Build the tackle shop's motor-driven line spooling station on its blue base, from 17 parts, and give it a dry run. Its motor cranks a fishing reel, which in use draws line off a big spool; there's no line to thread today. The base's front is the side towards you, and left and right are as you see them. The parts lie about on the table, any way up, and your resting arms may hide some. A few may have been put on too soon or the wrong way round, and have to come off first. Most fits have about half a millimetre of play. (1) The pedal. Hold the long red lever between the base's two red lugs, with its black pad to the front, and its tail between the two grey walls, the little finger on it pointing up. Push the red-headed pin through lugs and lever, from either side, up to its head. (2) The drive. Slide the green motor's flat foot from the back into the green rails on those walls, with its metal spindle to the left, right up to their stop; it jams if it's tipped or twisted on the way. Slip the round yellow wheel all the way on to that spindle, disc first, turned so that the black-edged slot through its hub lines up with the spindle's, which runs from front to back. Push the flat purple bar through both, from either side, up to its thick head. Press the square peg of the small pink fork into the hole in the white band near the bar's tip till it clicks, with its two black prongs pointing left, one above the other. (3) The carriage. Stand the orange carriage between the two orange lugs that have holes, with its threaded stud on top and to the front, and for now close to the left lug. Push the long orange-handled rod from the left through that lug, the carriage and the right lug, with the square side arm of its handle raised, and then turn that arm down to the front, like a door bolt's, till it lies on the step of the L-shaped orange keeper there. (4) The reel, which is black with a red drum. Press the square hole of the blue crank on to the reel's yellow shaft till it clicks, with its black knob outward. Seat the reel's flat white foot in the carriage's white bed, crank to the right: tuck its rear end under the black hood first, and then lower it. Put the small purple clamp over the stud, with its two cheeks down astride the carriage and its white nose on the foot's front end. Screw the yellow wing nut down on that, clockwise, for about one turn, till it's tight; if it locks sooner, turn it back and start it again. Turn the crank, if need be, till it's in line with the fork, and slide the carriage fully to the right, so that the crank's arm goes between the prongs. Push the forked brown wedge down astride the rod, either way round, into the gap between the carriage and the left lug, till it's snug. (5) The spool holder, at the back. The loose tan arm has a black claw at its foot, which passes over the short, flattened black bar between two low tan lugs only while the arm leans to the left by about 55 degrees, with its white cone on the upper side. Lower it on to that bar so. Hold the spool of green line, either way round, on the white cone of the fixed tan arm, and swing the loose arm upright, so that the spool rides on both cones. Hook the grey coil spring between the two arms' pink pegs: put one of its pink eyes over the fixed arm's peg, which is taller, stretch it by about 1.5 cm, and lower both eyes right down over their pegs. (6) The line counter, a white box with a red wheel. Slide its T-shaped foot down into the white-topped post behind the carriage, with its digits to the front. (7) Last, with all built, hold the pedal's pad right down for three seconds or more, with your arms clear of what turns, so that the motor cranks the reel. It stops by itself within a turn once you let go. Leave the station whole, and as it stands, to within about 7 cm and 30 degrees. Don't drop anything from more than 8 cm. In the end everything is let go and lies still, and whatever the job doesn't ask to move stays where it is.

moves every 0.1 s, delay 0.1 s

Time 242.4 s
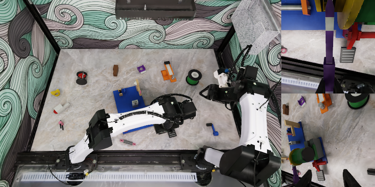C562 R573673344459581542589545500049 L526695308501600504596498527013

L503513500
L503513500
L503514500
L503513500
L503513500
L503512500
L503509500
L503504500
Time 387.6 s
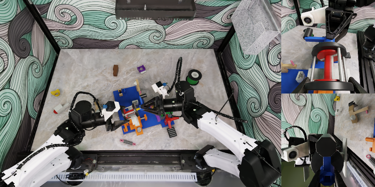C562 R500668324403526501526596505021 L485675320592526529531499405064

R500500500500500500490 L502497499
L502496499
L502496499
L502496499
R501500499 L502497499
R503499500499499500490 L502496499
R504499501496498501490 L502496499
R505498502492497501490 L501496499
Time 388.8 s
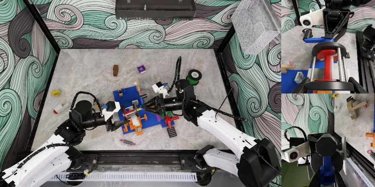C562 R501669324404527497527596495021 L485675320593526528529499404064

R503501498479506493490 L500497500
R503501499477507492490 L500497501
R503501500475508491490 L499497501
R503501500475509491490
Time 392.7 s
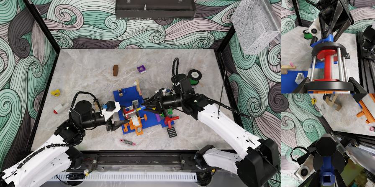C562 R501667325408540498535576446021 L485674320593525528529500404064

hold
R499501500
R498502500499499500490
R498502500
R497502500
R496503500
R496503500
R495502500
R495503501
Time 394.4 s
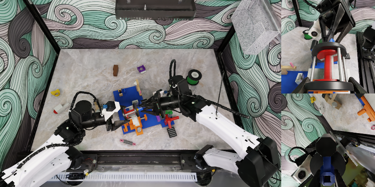C562 R498668323408540497535576445021 L485674320593525528529500404064

R497503502
R498502502
R498502502
R498502501
R499501501
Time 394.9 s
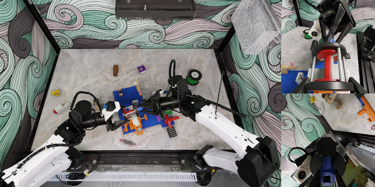C562 R498669323409540497535576445021 L485674320592525529530499405064

hold
L500498499
L500498499
R497501497499496501490 L502493500502501498490
R495501494497494501490 L503488501504501497490
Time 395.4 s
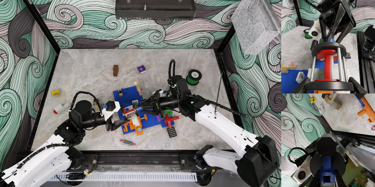C562 R498669324409540497535576445021 L485674320592526529530499405064

R496501494497493501490 L504487501504502497490
R495498493498494502490 L504484501506502496490
R494495492499494503490 L505480501507502495490
R493493491499494503490 L505478500508502494490
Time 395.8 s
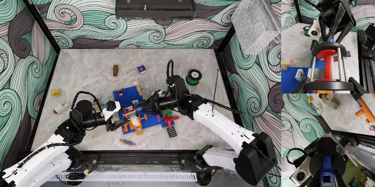C562 R497671324409541494537574444021 L484676320591528529531497405064

R492494490499494503490 L505477500508502494490
R491494490499494503490 L506476500509503494490
R490494489499494503490 L506475500509503494490
R489495487499494503490 L506474500509503493490
R488495486499493503490 L507474500509503493490
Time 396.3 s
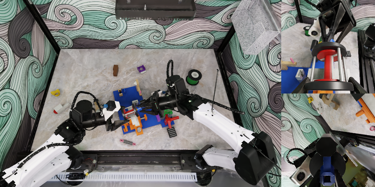C562 R497671324409541495536574443021 L484676321591528529531497405064

R488496484499493503490 L507472499510503493490
R487496483499492503490 L508470499511504492490
R487496482499491503490 L508469499511504492490
R487497481499491503490 L508468499511504492490
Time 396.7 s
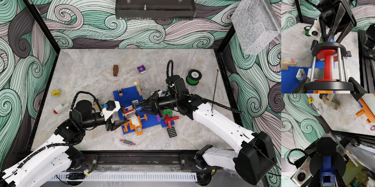C562 R497671325409541495536574443021 L484676321591528530532497405064

R487496481499491503490 L509468499511504492490
R488496481499491503490 L509468499511504492490
R488496481499491503490 L509468499511504492490
R488496481499491503490 L509468499512504492490
R488496481499491503490 L509468499512504492490
R488496481499491503490 L509468499511504492490
R488496481499491503490 L509468499511504492490
R488496481499491503490 L509468499511504492490
R488496481499491503490 L509468499511504492490
R488496481499491503490 L509468499511504492490
R491498484499492502490 L507475500509503494490
R493498487498494502490 L505481501507502495490
R495499489498495502490 L504486501505501496490
R495499489498495502490 L504487501504501497490
R497499492499495502490 L502490502503501498490
R498499494499494503490 L502493502502500498490
R499498496500494503490 L501496502501500499490
R500498497500495503490 L501497501
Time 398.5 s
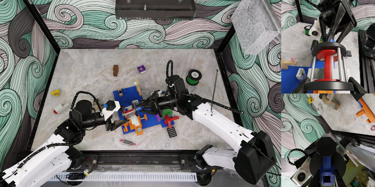C562 R496671325409540494536574443021 L484676321591529530532497405064

R501498499500495503490 L500497501501500500490
R502497502500496504490 L500497501
R502497501500496503490 L500497501
R503496501500498502490 L501497501
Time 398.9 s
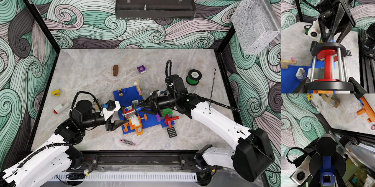C562 R496672325408538491536574443021 L484677321591529530532497405064

R504496501 L501497501
R504496501 L500497501
R504496501 L500497501
R504497501 L500497501
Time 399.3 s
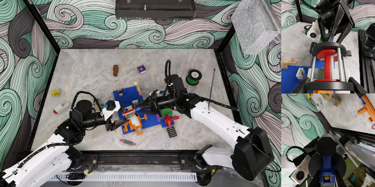C562 R496672324408537489536575444021 L484676321591529530532497405064

R504497502 L500498501
R504498502 L500499502
R503499502 L499499502
R503499503 L499500502
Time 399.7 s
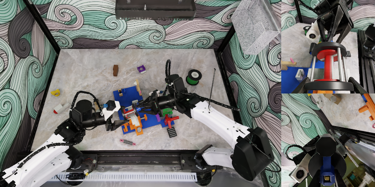C562 R496671324407536488536575445021 L484676321591528529531497405064

R502500502
R502500502
R502501502
R502501502
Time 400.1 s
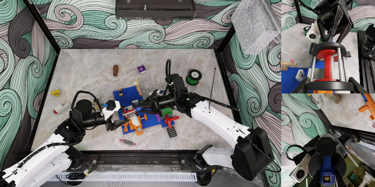C562 R496671324407536488536575445021 L484675321592528529531497405064

R502501502
R500500500500500500490 L500499501500500500490
R499500497499499500490 L501496501501500499490
R498500495499498501490 L503491501503501498490
R497500493499497501490 L504487501505501497490
R496500492498497501490 L504485501505501496490
R495500490498496501490 L504483502506501495490
R495501488498495501490 L504480502507502495490
R494501487498495501490 L505477502508502494490
R493501485497494501490 L505475502509502494490
R493501485497494501490 L506474502509502493490
R493501486497495501490 L505474502509502493490
R493502486498495501490 L505474502509502493490
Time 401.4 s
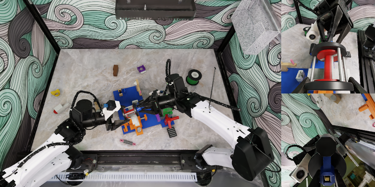C562 R496670324407536488536575444021 L485675321592528529531498405064

R493502486498495501490 L505474503509502493490
R493502486498495501490 L505474502509502493490
R493502486498495500490 L505474502509502493490
R493502486498495501490 L505475502509502493490
R494502486498495500490 L505475502508502494490
R494503486498495500490 L505476502508502494490
R493503486497495500490 L505476502508502494490
R493504486497494500490 L505477502508501494490
R493504486497494500490 L504477502508501494490
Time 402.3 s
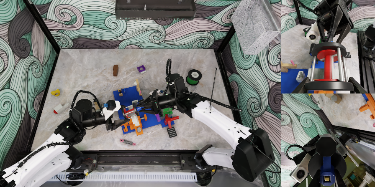C562 R496670324407536488536575445021 L485675321592527529530498405064

R495502490498496500490 L503484502505501496490
R497500494499497501490 L502491501503501498490
R497499496503497502490 L502493501502501498490
R498498499507497503490 L501495501501500499490
R498497501511497504490 L500497501
R498496502514497506490 L499500501500500500490
R497497501516497506490
R497498500517496507490
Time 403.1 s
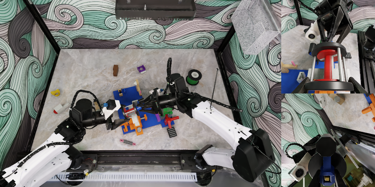C562 R496669325407534490535581452021 L485674321592526529531499405064

R497498499517496507490 L500503499
R497498499517496507490 L500503498
R498498498521495509490 L500503498
R499497498524494510490 L500503499
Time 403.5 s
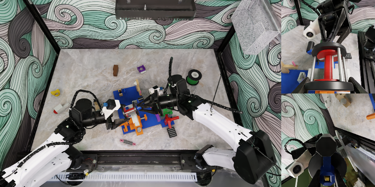C562 R496669325405531492532588464021 L485674322592526529531499405064

R500497497527493511490 L500503499
R500496497528493511490 L500503499
R500496497529493511490 L500502498
R501496496529494511490 L499502499
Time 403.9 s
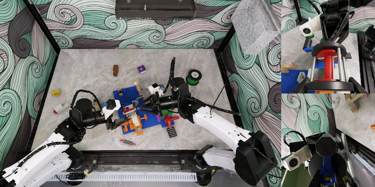C562 R496669324404525493526595483021 L485674321592527529530499405064

R501497496526494510490 L499502499
R502499497522495509490 L499502499
R502500499516497506490 L499505499498499501490
R503501501512499505490 L498508499497499502490
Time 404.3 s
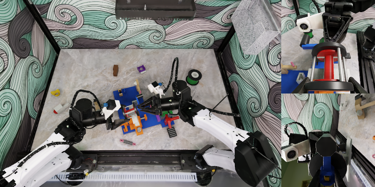C562 R497668324402519494519598507021 L485674321592526528529499404064

R503502501508499503490 L497509500497498502490
R502502501505500502490 L497509500497498502490
R502502501504500502490 L497509500497498502490
R502503501503500502490 L497509500497498502490
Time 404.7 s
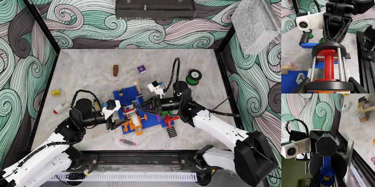C562 R497668324402518494517598511021 L485673321592526528529499404064

R502503501503500502490 L497509500497498502490
R502503501 L497509500497498502490
R502503501 L497509500497498502490
R502502502 L497509500497498502490
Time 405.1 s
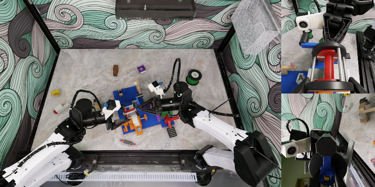C562 R497668324402516494515598514021 L485673321593526528529499404064

R501502502 L497509500497498502490
R501502502 L497509500497498502490
R501502502 L497509500497498502490
R501503502 L497509500497498503490
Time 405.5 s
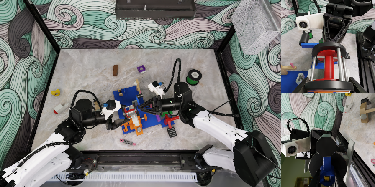C562 R497668323401516493515598514021 L485673321593526528529499404064

R500501501499501499516 L499505501498499501490
R499500500500500500516 L500501501499500500490
R499500500500500500514
R497500496
R497500496
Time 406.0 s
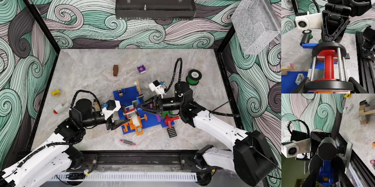C562 R498668325401516495515598514036 L485673320593526527528499404064

R497500496 L500501502
R505501494499497499500 L500501502
R514502492498496499500 L500501502
R524502498499497498500 L500501502
R528501501501499497500
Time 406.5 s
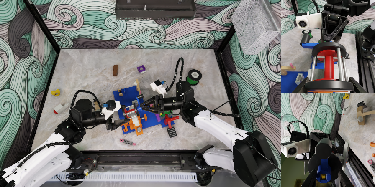C562 R500669326401516496516598514036 L485673320593526527528499404064

R521501509503501495511 L502506503498500502490
R511499516505502494511 L503511505497500504490
R503497523507502494505 L505515506495500506490
R501499529507504493500 L505514506496500507490
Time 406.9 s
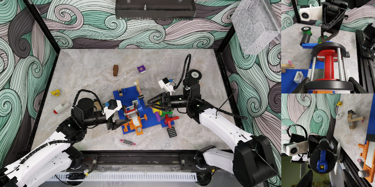C562 R508670333402521502521596518046 L486677322592530526528495404064

R503505535507506491511 L506513506496501507490
R504507539507507489511 L506517506495501508490
R505506541507507488506 L505521506494500509490
R506508541507506487511 L504521504495500509490
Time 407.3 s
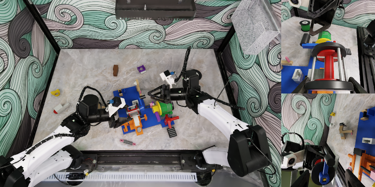C562 R510673345405530512532592523057 L488681324590536523528491405064

R508511539507506486511 L504519503496501508490
R508513537506505486505 L504517502497501507490
R510515536506504486500 L503516502498501506490
R512515537506504485500 L502514501499500505490
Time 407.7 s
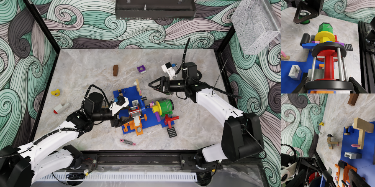C562 R512677357410539520543586526067 L489686325589542521528487405064

R513515536506504485500 L502512501500500504490
R512516536506503484500 L502510501501500503490
R511517535506502484500 L502510501502501502490
R510517534506502484500 L502510500502501502490
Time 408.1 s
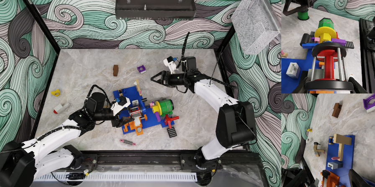C562 R517682370418550528557577530067 L490689326588544520529486405064

R508520533507501483500 L500514498501501503490
R505522534508501482500 L499518496500500504490
R502518528507500484500 L498519494499500504490
R497519528508501484500 L497518494499500504490
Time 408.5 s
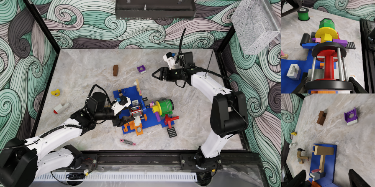C562 R521691383429561535570562534067 L490690327588544520528487405064

R493518530510501483500 L497514495499500503490
R491512524509500486500 L498512496500500503490
R485512526512499486500 L498512496500500503490
R482511530515499484500 L497512495499500504490
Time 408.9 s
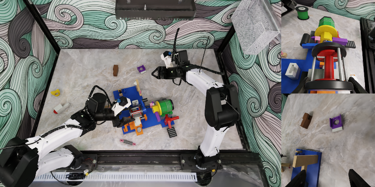C562 R521698389439568540579550536067 L490691326588544520528487405064

R477513536518500482500 L497511496499500503490
R475515537518500481500 L498507497
R475515535518501481500 L499506498
R478511533518501483500 L500503499
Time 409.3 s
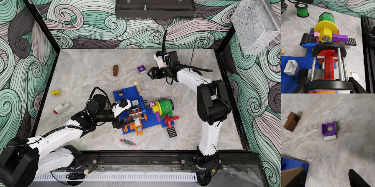C562 R516706398451573548586530542067 L490693326587545520529487405064

R482503526515501488500
R483500522513501490500
R483497520512501492500
R481497519511500493500
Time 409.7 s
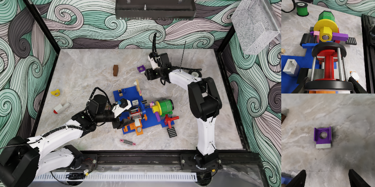C562 R513712404462574556589512545067 L490694325586546520529487405064

R481497514509500494500
R482497510507499496500
R482496508506499498500
R482495508505499499500
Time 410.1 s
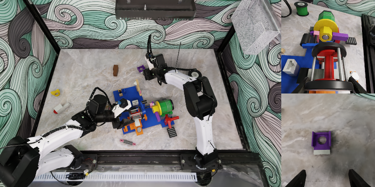C562 R511715406467573560589503546067 L489694325586546520529487405064

R481496507505499499500
R480496506505499499500
R480496505504499500500
R482494505504499501500
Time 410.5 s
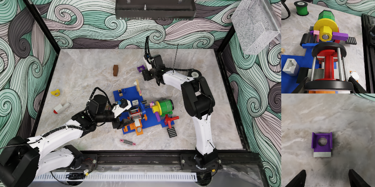C562 R509717407469573561589500546067 L489694325586546520529487405064

R484491505503499501500
R486490505503499501500
R486490505503499502500
R487493503
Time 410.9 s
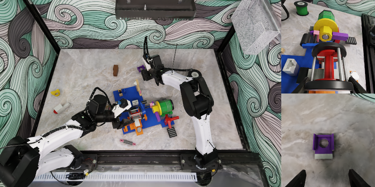C562 R508716408469572562589499546067 L489694325586546520529487405064

R487494502
R488494502
R491495502
R496496502
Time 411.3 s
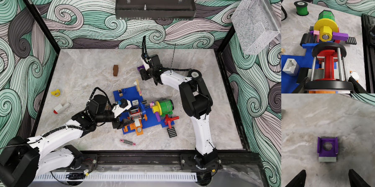C562 R505715408467571562588499548067 L489694325586546520529487405064

hold
R502501501
hold
hold
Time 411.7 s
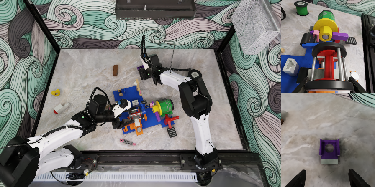C562 R505715408467571563588499548067 L489694325586546520529487405064

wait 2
L500500500
L500501500
L499503499
L499505499
L499505498
L499505498
L499504499
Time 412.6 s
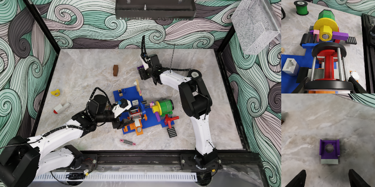C562 R505715408467571563588499547067 L489694325586547520529487405064

L499504499
L499504498
L499504498
L499503498
hold
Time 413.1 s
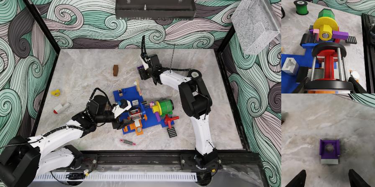C562 R505715408467571563588499547067 L489695325586547520529487405064

hold
hold
hold
hold
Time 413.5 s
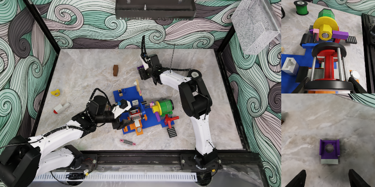C562 R505715408467571563588499547067 L489695325586546520529487405064

hold
L500500500
hold
L500501500
L500502500
L500503500501500500490
L500504500
L501506501
L501507502499500500490
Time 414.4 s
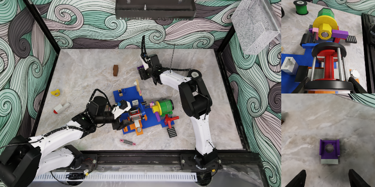C562 R505715408467571563588499547067 L489696325587546520529487405064

L501508502
L500507501
L500506500499500501490
L499506500
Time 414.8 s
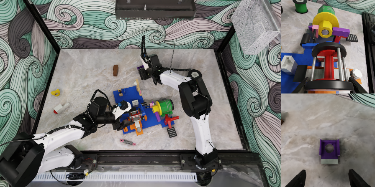C562 R505715408467571563588499547067 L489698325586546520529487405064

L499506500
L499505500
L499504500
L499504500
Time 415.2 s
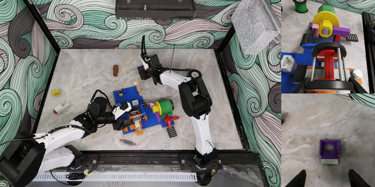C562 R505715408467571563588499547067 L489699325586546520529487405064

L499504500
L499504500
L499504499
L499504499
L499504499
L499504499
